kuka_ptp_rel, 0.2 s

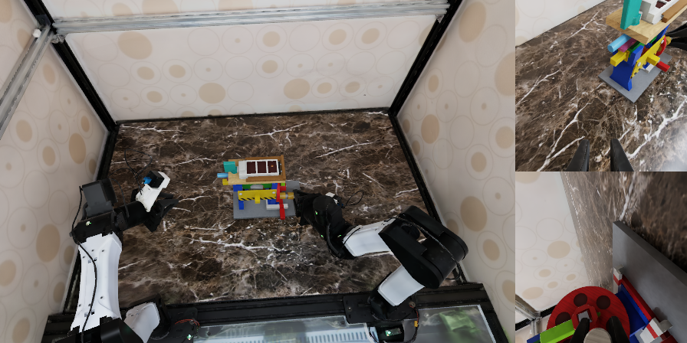R joints 35 93 22 48 12 109, 337 -110 75, 85 35 -40, -45 8 -89, 15. L joints 16 62 47 -40 50 48, 278 253 201, 57 -63 -53, -74 -67 0, 19. Camera -113 46 927, 54 -4 -84, -7 -100 0

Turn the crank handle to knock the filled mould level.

R: PTP_REL {A1 0.20, A2 -0.99, A3 0.01, A4 -0.36, A5 0.89, A6 0.27}
R: GRIP(13.1)
